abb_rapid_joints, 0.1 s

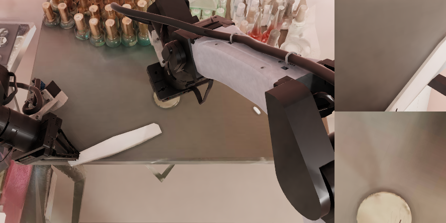R joints 28 120 86 -37 1 3, 418 -11 37, 31 15 -94, 42 -91 0, 7. L joints 10 111 58 -50 41 17, 280 169 15, -5 -67 -74, 0 -74 67, 1. Camera 3 3 703, 47 -1 -88, 1 -100 2
T_ROB_R: MoveAbsJ [27.7,120.3,86.5,-36.8,1.1,2.8], vmax, fine, tool0;
T_ROB_R: g_MoveTo 7.0;
T_ROB_L: MoveAbsJ [9.8,111.0,58.1,-50.5,41.1,16.7], vmax, fine, tool0;
T_ROB_L: g_MoveTo 1.5;

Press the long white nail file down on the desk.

T_ROB_R: MoveAbsJ [27.7,121.2,86.1,-35.9,1.3,3.2], vmax, fine, tool0;
T_ROB_R: g_MoveTo 0.0;
T_ROB_L: MoveAbsJ [9.8,111.9,57.6,-50.0,39.3,16.8], vmax, fine, tool0;
T_ROB_L: g_MoveTo 2.8;
